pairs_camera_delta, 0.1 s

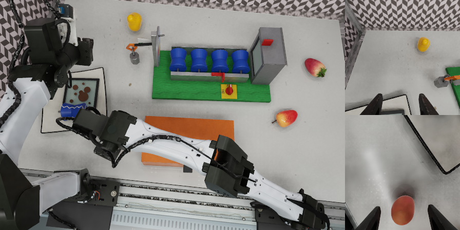R -188 86 772, -27 21 94, 41 -86 31, 63. L -257 -209 709, 8 -57 82, 99 10 -3, 46. Camera 799, 1 -33 -94

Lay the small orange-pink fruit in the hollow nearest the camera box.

R: position x=+5 y=+9 z=+18 rotation rx=-0.9 ry=+2.0 rz=-0.7 grip=+1 | L: position x=+0 y=+0 z=+0 grip=-1
